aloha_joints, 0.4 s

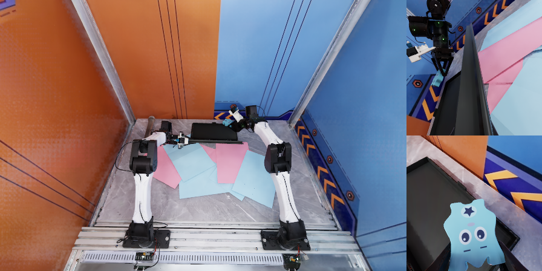R joints 9 153 140 -33 -28 -24, 646 -125 80, 55 55 -63, 70 -71 -1, 49. L joints -3 138 101 -27 80 103, 486 117 98, 4 -99 -16, -77 8 -64, 16. Camera -140 54 873, 65 1 -76, 1 -100 0
[-0.046, 2.415, 1.766, -0.464, 1.399, 1.804, 0.17, 0.153, 2.676, 2.452, -0.571, -0.481, -0.418, 0.53]

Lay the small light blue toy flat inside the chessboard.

[-0.043, 2.431, 1.782, -0.447, 1.383, 1.846, 0.00, 0.153, 2.676, 2.452, -0.571, -0.481, -0.418, 0.47]
